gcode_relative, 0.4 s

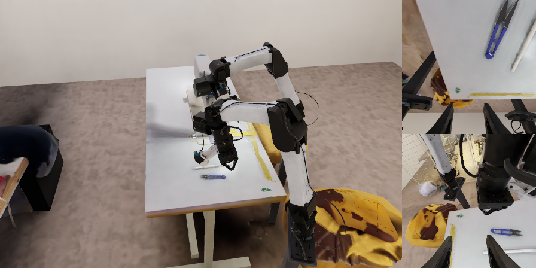R 284 12 226, -44 79 -43, 90 34 -28, 49. L 266 134 121, -26 -9 -96, 34 -94 0, 42. Camera 210 951 885, 16 -78 -61, -98 -20 0

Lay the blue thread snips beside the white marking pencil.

M2
